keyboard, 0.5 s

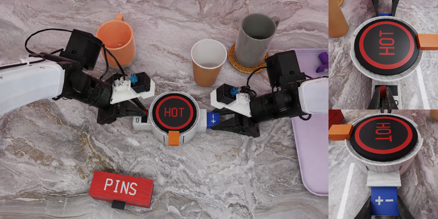R 106 701 321, -82 58 3, 4 0 100, 34. L -72 672 333, 73 68 -3, -3 0 -100, 9. Camera 723, -2 89 45, 100 2 0

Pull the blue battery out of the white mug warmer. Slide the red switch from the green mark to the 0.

R> x34 L> s13 x9
